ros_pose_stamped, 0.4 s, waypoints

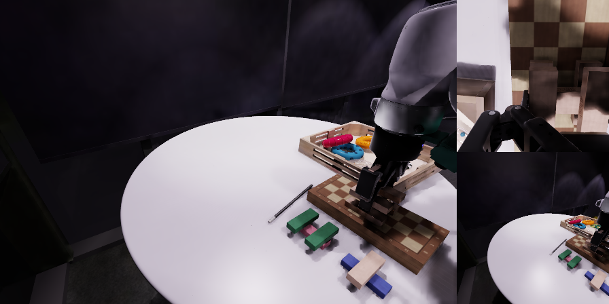R 436 131 57, -1 0 -100, -10 100 0, 75. Camera 257 557 387, 78 -38 -49, -46 -89 -4
pose: {position: {x: 0.4362, y: 0.1308, z: 0.0566}, orientation: {x: 0.048, y: -0.999, z: -0.002, w: 0.003}}
gripper: {position: 0.0748}

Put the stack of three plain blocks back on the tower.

pose: {position: {x: 0.4372, y: 0.1303, z: 0.0544}, orientation: {x: 0.052, y: -0.999, z: -0.001, w: 0.003}}
gripper: {position: 0.0486}
